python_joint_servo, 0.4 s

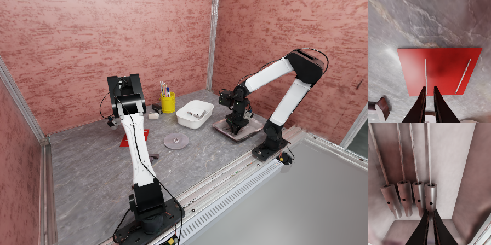R joints 18 77 35 -47 1 108, 175 -255 23, 1 -3 -100, -100 -1 -1, 12. L joints -14 132 108 -64 0 -71, 437 192 37, 3 -1 -100, 84 -54 2, 17. Camera -270 375 561, 69 -47 -55, -57 -82 0
right.servo_j([0.310, 1.347, 0.603, -0.828, 0.015, 1.877])
right.gripper.move(0.012)
left.servo_j([-0.237, 2.299, 1.877, -1.110, -0.003, -1.245])
left.gripper.move(0.017)

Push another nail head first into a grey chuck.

right.servo_j([0.313, 1.341, 0.632, -0.900, 0.010, 1.879])
right.gripper.move(0.026)
left.servo_j([-0.237, 2.332, 1.854, -1.098, 0.000, -1.237])
